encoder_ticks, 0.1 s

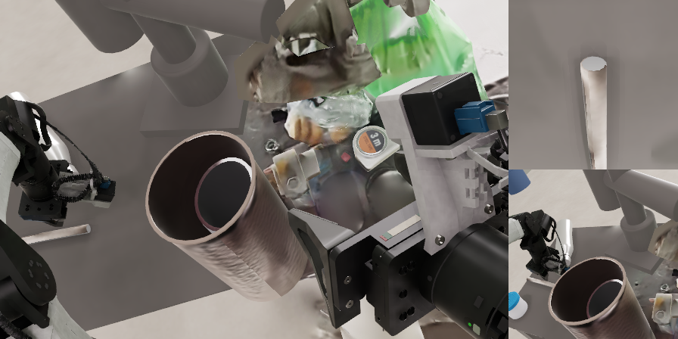R joints -6 62 110 -76 -53 -1, 180 -107 484, 61 74 -28, 65 -67 -37, 94. L joints 33 114 94 -65 -17 112, 308 483 92, -9 30 -95, -98 -21 3, 43. Camera 19 -172 846, 42 34 -84, 16 -94 -30
1980,2749,3300,1179,1439,2042,94,2421,3344,3120,1307,1849,3319,43

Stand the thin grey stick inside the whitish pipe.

1980,2749,3300,1179,1439,2042,94,2420,3341,3122,1316,1840,3318,43
